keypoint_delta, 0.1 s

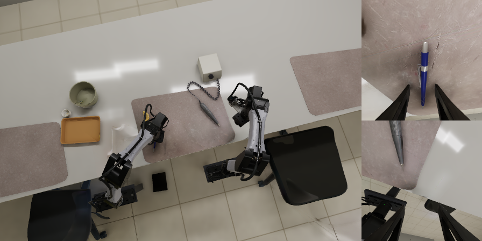R 322 1092 251, -1 100 -2, 78 1 62, 61. L -133 1226 171, -1 100 -2, 99 0 -16, 44. Camera 1243, 1 98 22, 100 -1 0

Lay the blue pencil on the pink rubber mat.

R500500500503500503497500497 L500488500506500503497500504
